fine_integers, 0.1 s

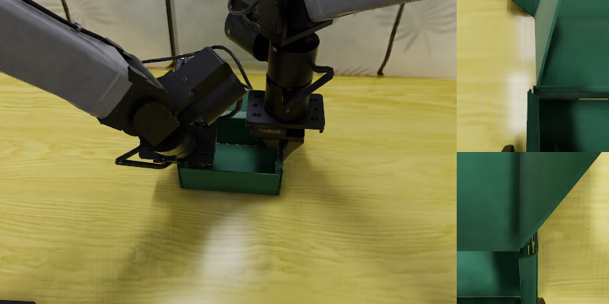R 269 -77 53, -1 -1 -100, -4 -100 1, 8. L 288 65 39, 60 -2 -80, -4 -100 -1, 29. Camera -148 -21 514, 67 3 -75, 5 -100 0
26889,-7697,5288,31353,-644,-152,785,28822,6483,3892,29767,-656,9926,2914

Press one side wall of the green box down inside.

26918,-7439,5110,31414,-370,-498,2652,28825,6483,3896,29766,-650,9926,2986
